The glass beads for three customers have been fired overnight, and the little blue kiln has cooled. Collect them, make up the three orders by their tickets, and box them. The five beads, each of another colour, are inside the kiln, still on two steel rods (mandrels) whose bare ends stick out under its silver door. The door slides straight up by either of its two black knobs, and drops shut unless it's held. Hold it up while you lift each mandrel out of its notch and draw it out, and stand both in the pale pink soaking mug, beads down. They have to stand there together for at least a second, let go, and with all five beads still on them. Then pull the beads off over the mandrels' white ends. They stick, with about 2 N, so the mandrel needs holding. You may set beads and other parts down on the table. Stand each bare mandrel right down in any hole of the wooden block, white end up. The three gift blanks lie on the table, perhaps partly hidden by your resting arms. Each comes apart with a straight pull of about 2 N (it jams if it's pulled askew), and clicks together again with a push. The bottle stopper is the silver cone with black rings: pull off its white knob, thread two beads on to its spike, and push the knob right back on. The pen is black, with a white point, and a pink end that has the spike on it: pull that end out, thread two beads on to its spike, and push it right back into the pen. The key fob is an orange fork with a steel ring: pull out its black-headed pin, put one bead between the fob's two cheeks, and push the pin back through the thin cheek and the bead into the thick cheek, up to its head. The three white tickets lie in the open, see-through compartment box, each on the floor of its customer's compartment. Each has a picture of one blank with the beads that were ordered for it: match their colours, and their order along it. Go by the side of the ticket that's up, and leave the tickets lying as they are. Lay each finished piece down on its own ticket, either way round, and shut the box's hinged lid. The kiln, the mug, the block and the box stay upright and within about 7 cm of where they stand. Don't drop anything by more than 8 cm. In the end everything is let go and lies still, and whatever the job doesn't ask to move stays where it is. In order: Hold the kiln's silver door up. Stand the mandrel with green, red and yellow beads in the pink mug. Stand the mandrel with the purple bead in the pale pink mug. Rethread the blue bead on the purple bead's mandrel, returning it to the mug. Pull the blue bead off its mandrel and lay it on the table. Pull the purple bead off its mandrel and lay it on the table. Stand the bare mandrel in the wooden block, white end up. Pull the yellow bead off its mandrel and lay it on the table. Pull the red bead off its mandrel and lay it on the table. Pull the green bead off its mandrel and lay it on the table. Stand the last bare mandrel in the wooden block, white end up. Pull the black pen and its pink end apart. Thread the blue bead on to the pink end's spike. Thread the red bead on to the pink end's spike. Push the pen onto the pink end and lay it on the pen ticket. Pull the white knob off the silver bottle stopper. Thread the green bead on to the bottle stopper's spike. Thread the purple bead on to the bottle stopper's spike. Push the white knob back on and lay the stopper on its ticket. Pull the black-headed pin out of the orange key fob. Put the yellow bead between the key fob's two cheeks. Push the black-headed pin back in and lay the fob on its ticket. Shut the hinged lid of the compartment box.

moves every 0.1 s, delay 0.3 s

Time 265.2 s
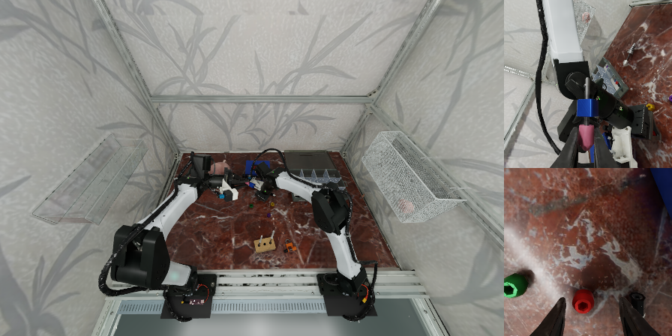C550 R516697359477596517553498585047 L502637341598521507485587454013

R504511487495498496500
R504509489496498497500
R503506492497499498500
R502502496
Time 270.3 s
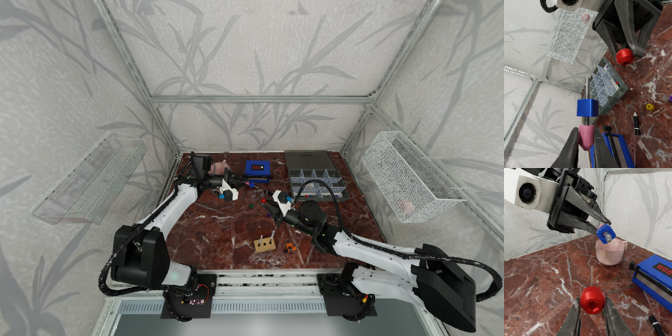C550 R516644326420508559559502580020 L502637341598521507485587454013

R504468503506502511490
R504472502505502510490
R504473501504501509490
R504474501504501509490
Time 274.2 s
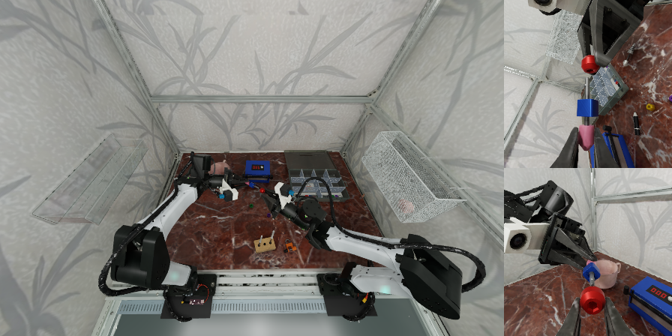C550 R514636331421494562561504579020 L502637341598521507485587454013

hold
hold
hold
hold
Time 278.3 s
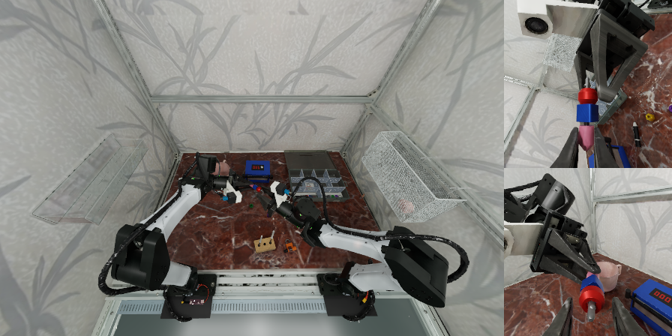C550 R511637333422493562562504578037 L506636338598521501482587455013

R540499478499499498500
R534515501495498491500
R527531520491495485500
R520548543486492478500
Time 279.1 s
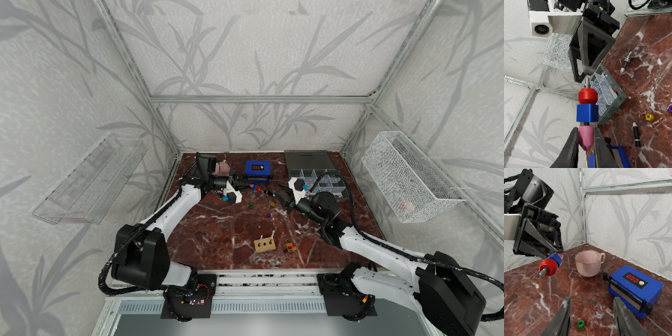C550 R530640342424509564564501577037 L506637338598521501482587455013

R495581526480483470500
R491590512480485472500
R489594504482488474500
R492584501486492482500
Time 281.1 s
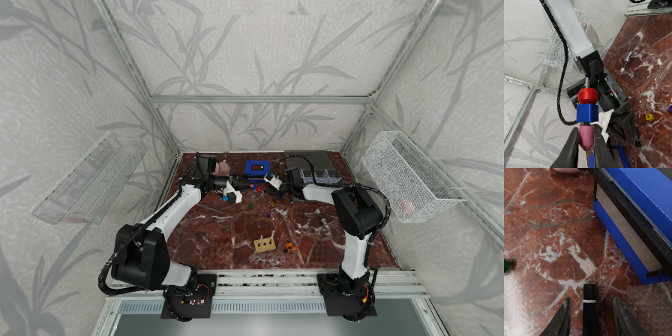C550 R526693367433565536547499588037 L506637338598521501482587455013

hold
hold
hold
hold
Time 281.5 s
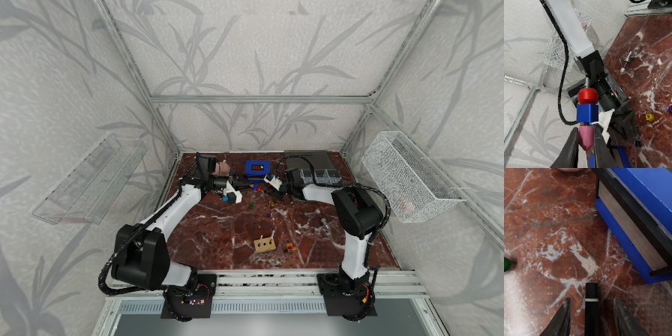C550 R526693366433565536546499589037 L506637338598521501482587455013

hold
R499504501500501500500
R499508502500503500500
R499511502
R501514503500503500500
R501513503
R500512504
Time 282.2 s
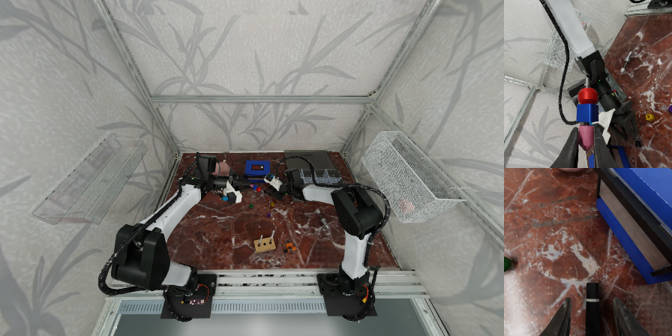C550 R526694366432564536546500589037 L506637338598521501482587455013

R500508504500503500495
R500505504500503500495
R501503504500503500494
R501502503
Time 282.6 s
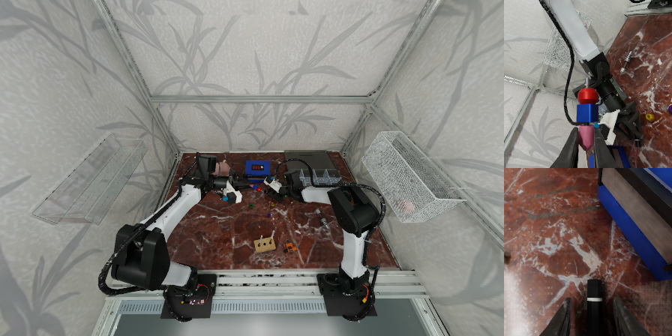C550 R526698366432564536547500588034 L506637338598521501482587455013

R501503503500503500494
R501504502
R501504502500502499494
R501503502
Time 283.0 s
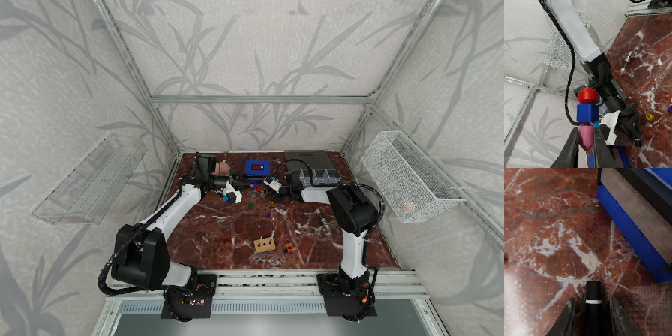C550 R526698366432564537547500588029 L506637338598521501482587455013

R500501501500501499475
R500501501500501499476
R500501500500500499488
R500501500500500500487
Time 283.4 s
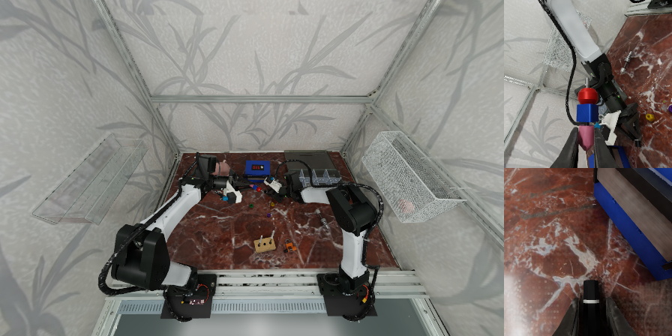C550 R526699367433564538549499587013 L506637338598521501482587455013

R500501500499500500487
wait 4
R500487500
R500473499
R501466499
R500459499
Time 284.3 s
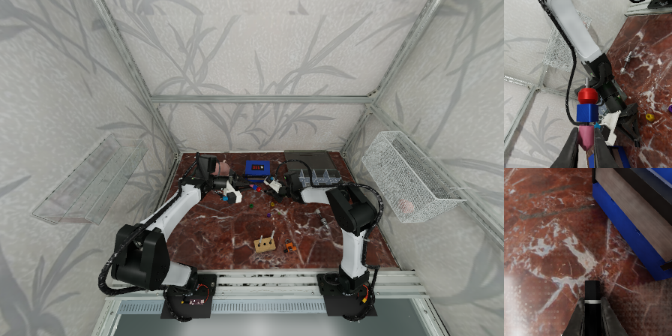C550 R526699367433564538549499587013 L506637338598521501482587455013

R499446492499501503490
R498436484496503506490
R497425468489505509490
R496420455483507512490
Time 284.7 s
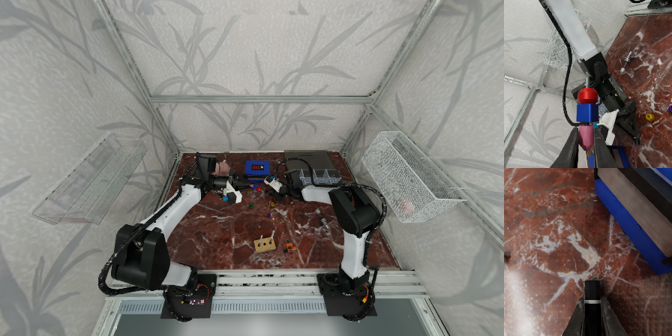C550 R527693364435568534550504586013 L506637338598521501482587455013

R497421444477507513490
R498424437473508514490
R499429434471508514490
R498428434470508514490
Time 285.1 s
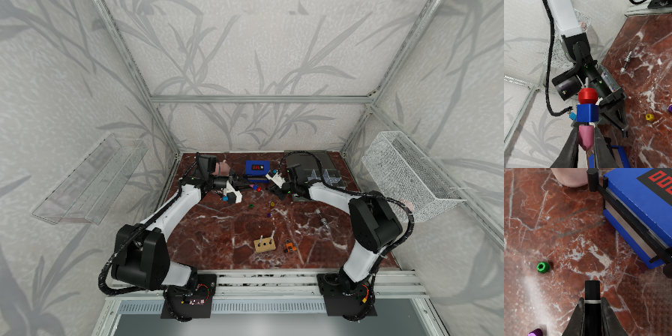C550 R527674356432566532555517582013 L506637338598521501482587455013

R498426434470508515490
R499425434470508515490
R499430438472508514490
R498435443473507513490
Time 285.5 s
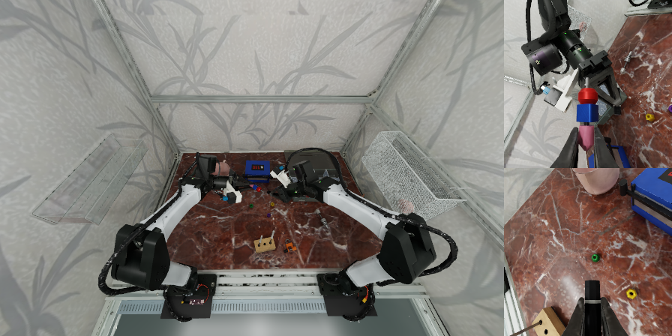C550 R526653336426565519559547566013 L506637338598521501482587455013

R494454465481505510490
R491471484487502507490
R489483499493501505490
R486488506497499504490
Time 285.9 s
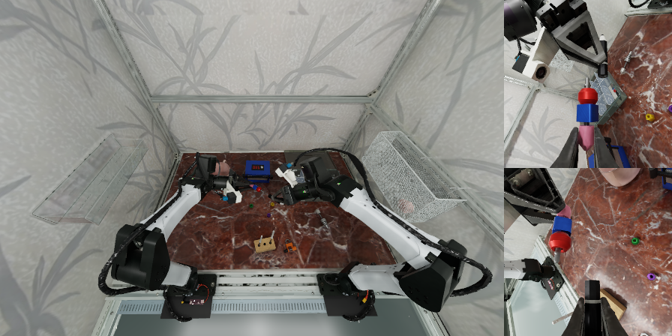C550 R525637324422561512558565550014 L506637338598521501482587455013

R489488503500498504490
R493485499502498504490
R497482497503498505490
R497481497504498505490
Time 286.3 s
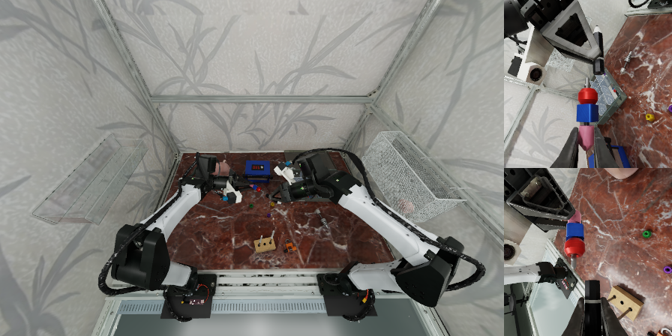C550 R522638325422562509560569542014 L506637338598521501482587455013

R498481497504498505490
R498481497504498505490
R498483497504498505490
R499486497503498504490
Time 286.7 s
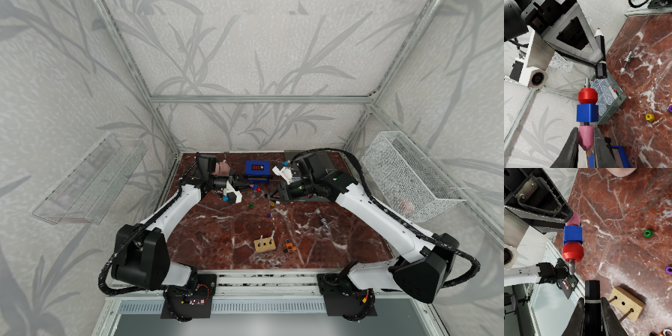C550 R521638325422562509559569542013 L506637338598521501482587455013

R499489497503498503490
R499492499502499502490
R500497500
hold
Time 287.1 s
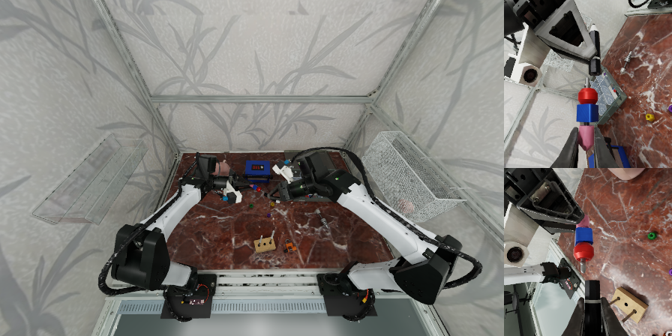C550 R521634325420559509557570544013 L506637338598521501482587455013

hold
hold
L502500498500501500490
L505500496
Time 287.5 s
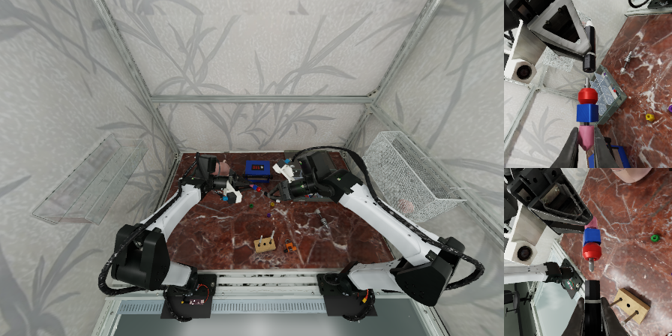C550 R521633324419558509556570545014 L507637338598521501482587455013

L505500495500502500490
L507500494500503500490
L507499494
L507498494500503501490
L507498493
L508498493500503501490
L509498492500503500490
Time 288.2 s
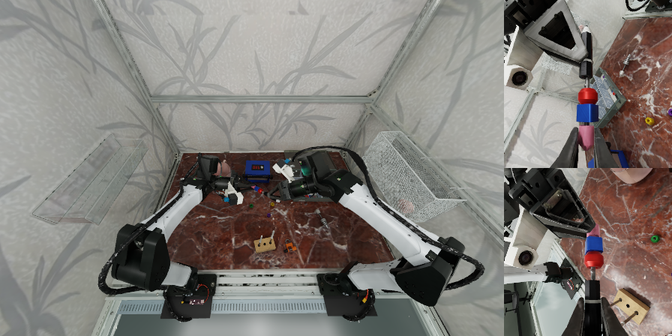C550 R521633324419559509556570545014 L509637336598521499481587455013

L508498493500503500490
R499499503 L506498495
R496500504 L503499496
R494501505 L502499497
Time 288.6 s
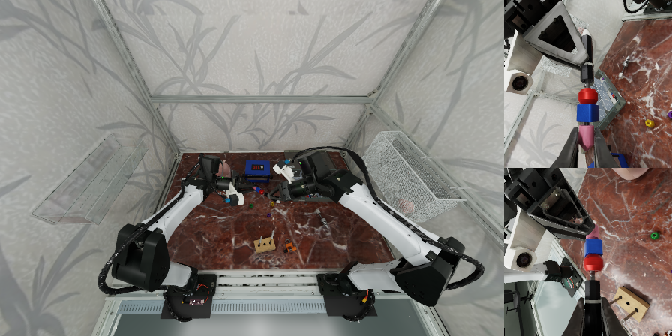C550 R521634324420559508556570544014 L510637335598521497480588457013

R493501506 L502499497
R491502507 L502499497
R488503508 L502499497
R488504509 L502499497
R489503508 L502499498
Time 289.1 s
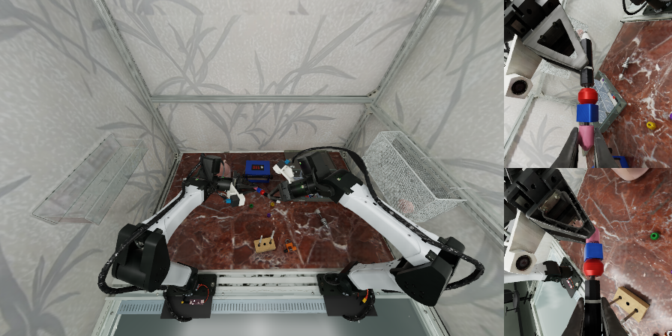C550 R521634324420559508556570544014 L510637335598521496480588457013

R492501506 L501498499
R492501506 L501497499
R492501506 L501497499
R492500506 L501497499
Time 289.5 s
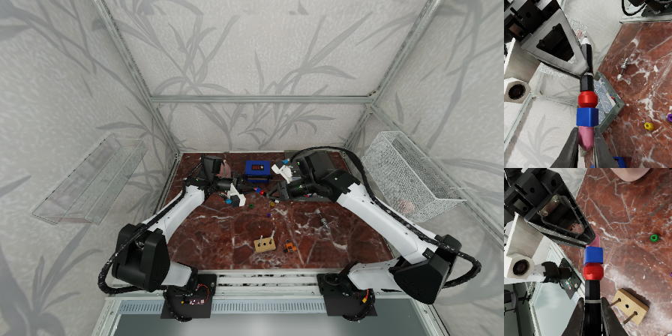C550 R520635325420559509556569545014 L511637334598521496479587456013

R492499505 L501496499
R492499505 L501496499
R492499505 L501496498
R495499503 L501496499501501499514
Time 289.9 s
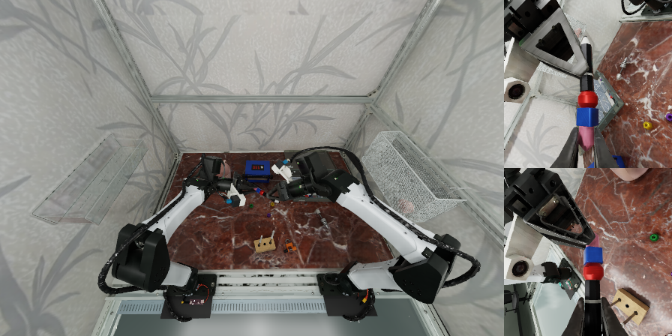C550 R520635325420560508557570544014 L510638335597522497479587455014

R498499501 L501498499
R501500499500500500490 L500499500500500500518
R505501496 L500499500500500500507
R505501496 L495501507
R504502496 L489501513
R504503496 L485502519500500499500
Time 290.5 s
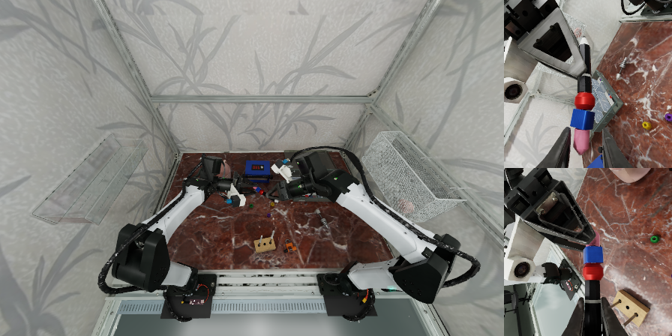C550 R520634325420559509556570545014 L510638334597522496478586454032

R504504496 L481506523
R505505495497500498490 L478510524497500499500
R505506494497500498490 L477510523496500499500
R512508498499498497490 L483508515497501498500
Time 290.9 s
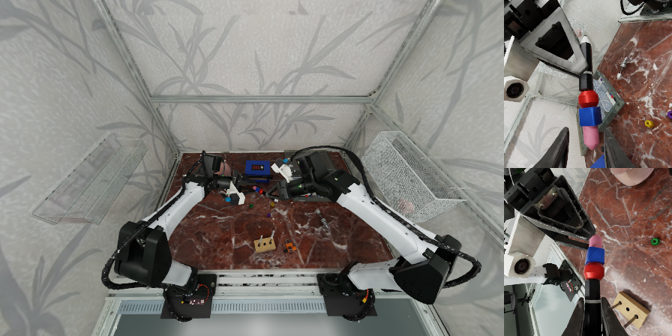C550 R519634326419558510555569546014 L509637337597522496478587456032

R518510502502495496490 L488507507497501498500
R534517514509489495490 L492505503
R546524522515484494490 L493504504
R554533527519479492490 L493504506
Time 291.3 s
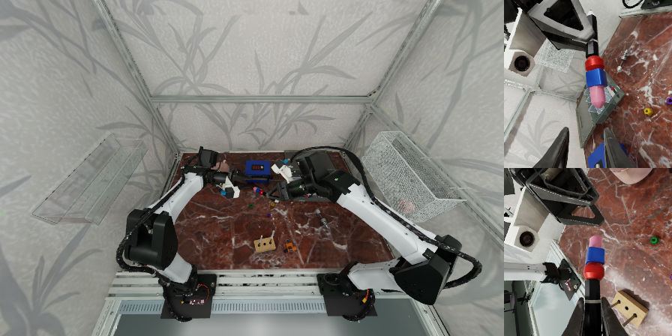C550 R523635327420559510556567548014 L505638342597522495478586455032

R555539526520475491490 L493504506
R553540523521472491490 L494504506
R552537522523470493490 L496502504
R550537522523470494490 L498501502
